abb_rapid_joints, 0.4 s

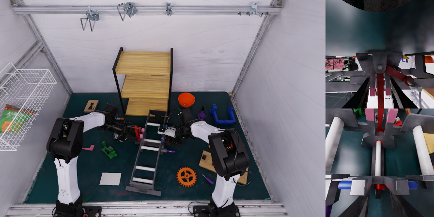R joints 18 105 63 -26 -34 -59, 345 -95 55, 13 63 -77, 99 -14 6, 42. L joints -13 122 81 -40 60 -98, 367 76 66, -11 -86 -50, 99 -15 4, 42. Camera -139 -67 873, 66 0 -75, -1 -100 0
T_ROB_R: MoveAbsJ [17.9,104.7,63.5,-26.4,-34.1,-59.2], vmax, fine, tool0;
T_ROB_R: g_MoveTo 42.0;
T_ROB_L: MoveAbsJ [-12.5,122.1,80.7,-40.4,59.8,-97.6], vmax, fine, tool0;
T_ROB_L: g_MoveTo 42.2;

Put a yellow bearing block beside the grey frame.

T_ROB_R: MoveAbsJ [17.5,105.0,63.9,-30.3,-31.9,-59.0], vmax, fine, tool0;
T_ROB_R: g_MoveTo 43.1;
T_ROB_L: g_MoveTo 42.6;
